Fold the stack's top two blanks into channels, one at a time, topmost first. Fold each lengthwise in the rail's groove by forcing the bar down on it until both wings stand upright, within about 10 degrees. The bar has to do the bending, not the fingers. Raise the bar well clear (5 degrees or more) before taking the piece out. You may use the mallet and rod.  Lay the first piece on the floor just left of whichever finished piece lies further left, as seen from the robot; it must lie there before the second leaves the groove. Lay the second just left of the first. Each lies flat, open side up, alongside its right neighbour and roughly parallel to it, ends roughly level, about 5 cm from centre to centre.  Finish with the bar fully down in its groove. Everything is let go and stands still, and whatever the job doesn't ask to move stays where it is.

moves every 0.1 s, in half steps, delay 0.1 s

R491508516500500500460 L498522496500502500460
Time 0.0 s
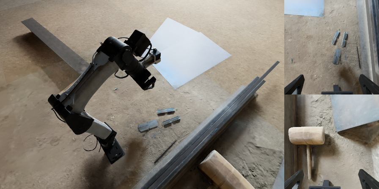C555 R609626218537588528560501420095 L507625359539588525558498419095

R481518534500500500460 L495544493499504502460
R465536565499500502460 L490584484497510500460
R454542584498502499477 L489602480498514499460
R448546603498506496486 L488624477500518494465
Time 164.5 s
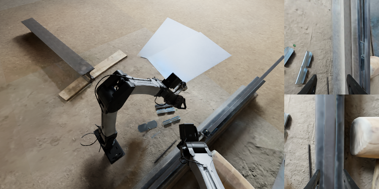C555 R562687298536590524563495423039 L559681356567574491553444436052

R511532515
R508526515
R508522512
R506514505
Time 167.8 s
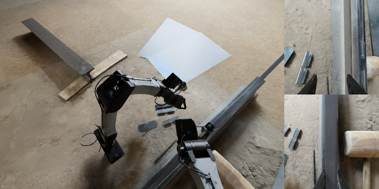C555 R561664298548582530561493421020 L559681356567574491553444436052

R480404486512496495490
R479402487515496495490
R481406489515496495490
R481412489515496495490
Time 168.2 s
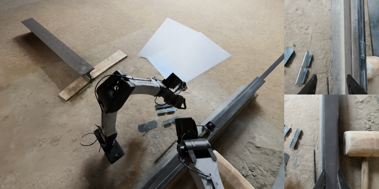C555 R560663298548582530561493421020 L559681356567574491553444436052

R481412489515496495490
R482412490515496495490
R482412490515496495490
R482412490515496495490
R482412490515496495490
R481412489515496495490
R487440491507498498521 L500500500500500500460
R494466495500500500521 L500500500500500500460
R494448498500500500518 L500500500500500500478
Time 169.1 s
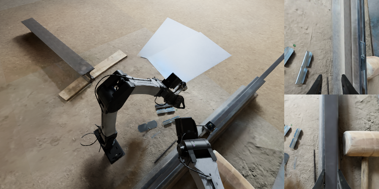C555 R559660298548582530561493421039 L559681356567574491553444436013

R501448496
R517438477496502502500
R532432459493502505500
R554450422491500511500
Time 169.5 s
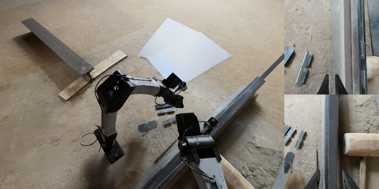C555 R560652298547583531562494422039 L559681356567574491553444436013

R576464394491500513500
R581472372491498516500 L512500484
R576470375496496517500 L524500466
R559476398498492514500 L545502436497500497500
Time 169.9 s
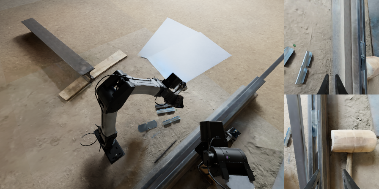C555 R574650281541588523559494420039 L560681355567574491553444437013

R549486413498492514500 L563502409
R535490432498490511500 L577504389497498495500
R528490445499490510500 L583506384495494493500
R518488457501492508500 L587510390495492493500
